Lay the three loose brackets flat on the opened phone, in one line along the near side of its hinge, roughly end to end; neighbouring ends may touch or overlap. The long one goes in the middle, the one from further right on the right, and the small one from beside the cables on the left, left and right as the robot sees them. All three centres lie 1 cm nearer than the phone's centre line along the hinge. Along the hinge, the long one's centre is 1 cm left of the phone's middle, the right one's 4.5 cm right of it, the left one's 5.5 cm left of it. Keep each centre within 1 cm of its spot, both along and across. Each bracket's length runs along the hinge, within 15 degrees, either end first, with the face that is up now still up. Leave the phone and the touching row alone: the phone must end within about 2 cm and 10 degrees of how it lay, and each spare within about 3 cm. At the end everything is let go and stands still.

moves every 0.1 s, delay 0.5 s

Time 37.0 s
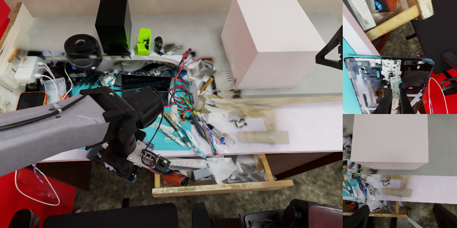C561 R583564316495586552600500509092 L476634287498600499457498410012

L500508501
L500508500
L499507500
L499507500
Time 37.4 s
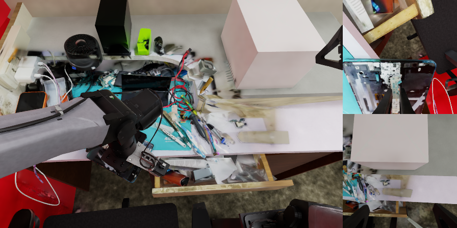C561 R583564316495586552600500509092 L477635287499600500454499411012

L499506500
L499505500
L499504499
hold
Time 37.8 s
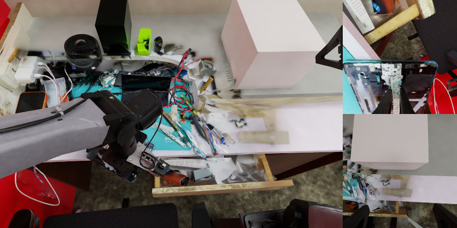C561 R583564316495586552600500509092 L477635287500600500453500412012

hold
hold
hold
L500500500500500501525
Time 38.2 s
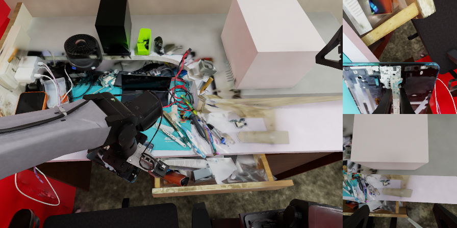C561 R583564316495586552600500509092 L477637287500600500451500413012

L500500500500500501525
L500500500500500501520
hold
L500498500
L500498500
L499488501
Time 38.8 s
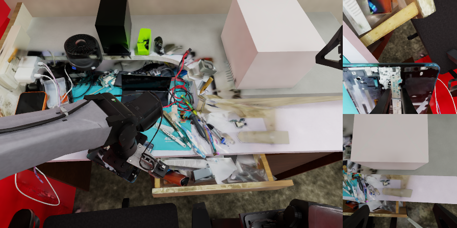C561 R583564316495586552600500509092 L477637287499600500451499413026

L499478501
L495462504
L492449506
L486445506
L481445506
L482460502
L486475499
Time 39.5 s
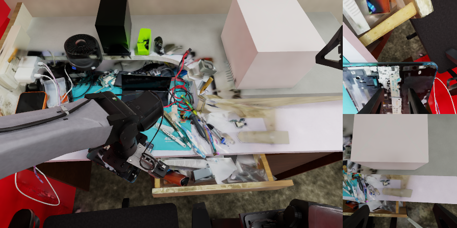C561 R583564316495586552600500509092 L477636287498600499451498413036

L490485496
L493487498
L494487500
L495487501
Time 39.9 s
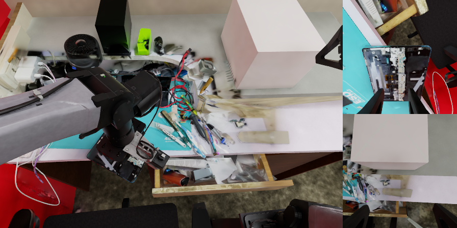C561 R583564316495586552600500509092 L476624290499600499451499413036

L496488502
L497490502
L499494502
L500498502
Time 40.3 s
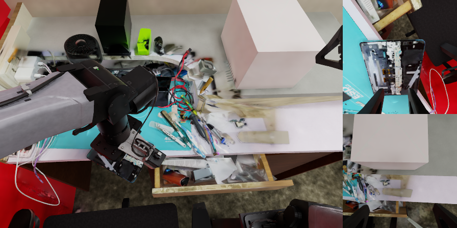C561 R583564316495586552600500509092 L474622289497600497451497413036

hold
hold
hold
hold
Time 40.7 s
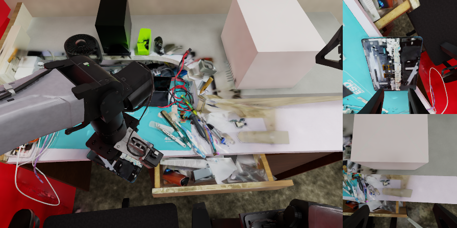C561 R583564316495586552600500509092 L473619289499600499451498413036

hold
hold
hold
hold
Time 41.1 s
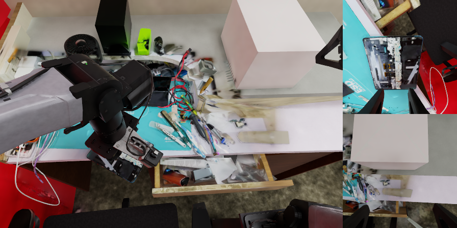C561 R583564316495586552600500509092 L473618289499600499450499413036

hold
hold
hold
hold
